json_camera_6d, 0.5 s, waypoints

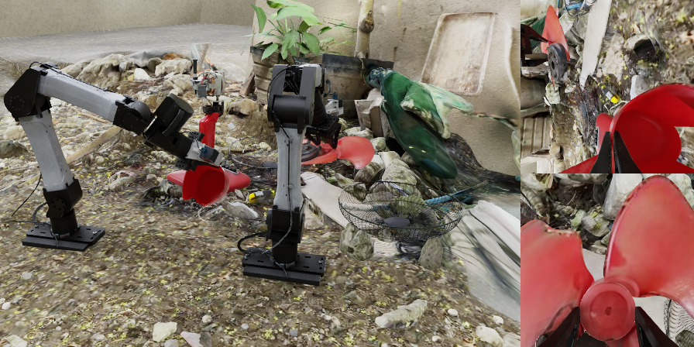R 199 -90 1264, 34 71 62, 73 21 -65, 57. L -121 -25 1110, 71 40 57, -39 91 -15, 5. Camera 622, 0 -91 -41
{"right": {"position": [0.199, -0.090, 1.264], "rotation": [0.589, -0.674, 0.445, 0.733, 0.213, -0.646], "gripper": 0.057}, "left": {"position": [-0.121, -0.025, 1.110], "rotation": [0.580, 0.120, -0.806, -0.391, 0.909, -0.146], "gripper": 0.005}}

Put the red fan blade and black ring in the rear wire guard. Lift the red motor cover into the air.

{"right": {"position": [0.241, -0.071, 1.196], "rotation": [0.660, -0.652, 0.373, 0.637, 0.222, -0.738], "gripper": 0.017}, "left": {"position": [-0.082, -0.050, 1.123], "rotation": [0.511, -0.220, -0.831, -0.103, 0.944, -0.313], "gripper": 0.000}}
